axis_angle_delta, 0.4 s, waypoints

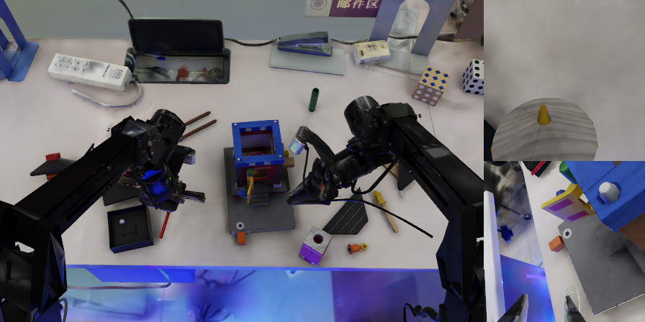R 335 -90 119, -22 77 -59, 74 -26 -62, 24. L 348 150 43, -5 -6 -100, -28 -96 7, 6. Camera 0 -2 862, 48 1 -88, -1 -100 -1

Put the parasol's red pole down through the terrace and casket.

right position: 1.6 -0.4 -1.2; rotation: 0.11 0.86 -0.51 23.3; gripper: 2.3
left position: 1.2 -2.2 12.5; rotation: -0.03 -0.95 -0.31 10.9; gripper: 0.0
